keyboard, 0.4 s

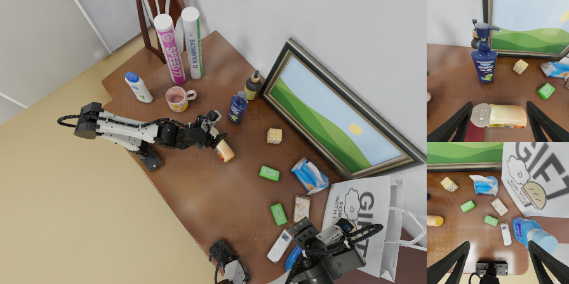R 311 763 -77, 36 88 31, 65 1 -76, 94. L 20 884 316, 73 49 48, 61 -13 -78, 85. Camera 1083, 0 96 28, 100 0 0

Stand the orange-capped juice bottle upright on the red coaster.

L> a17 f21 w10 k20 q14 j6
